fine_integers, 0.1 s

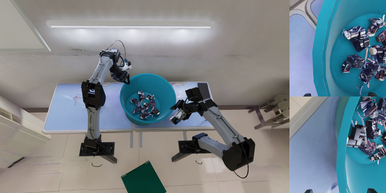R 187 -173 142, 20 49 -85, 61 61 50, 59. L 407 139 149, -11 -42 -90, -53 -74 41, 60. Camera -175 41 991, 49 -3 -87, -2 -100 2
18697,-17274,14164,10713,28145,8675,5859,40666,13880,14913,25815,-7790,229,5989

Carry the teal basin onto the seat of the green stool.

18701,-17295,14156,10707,28151,8674,5964,41671,14904,15024,25604,-7644,481,5978
